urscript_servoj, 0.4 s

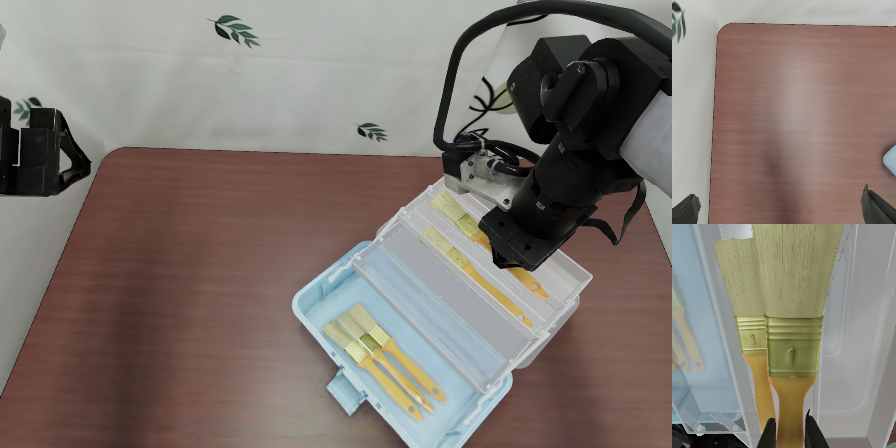R joints 10 94 84 -81 1 -32, 279 -185 154, -1 0 -100, 66 -75 0, 15. L joints 13 78 98 -84 6 11, 277 281 297, 46 1 -89, 3 -100 0, 92. Camera 74 3 573, 49 2 -87, 4 -100 0
servoj([0.1662, 1.6322, 1.4655, -1.4217, 0.0103, -0.5515]) # right
rq_move(214) # right
servoj([0.2306, 1.3555, 1.7102, -1.4616, 0.0998, 0.1843]) # left
rq_move(0) # left

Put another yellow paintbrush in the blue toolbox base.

servoj([0.1709, 1.6498, 1.5003, -1.4370, 0.0104, -0.5467]) # right
rq_move(255) # right
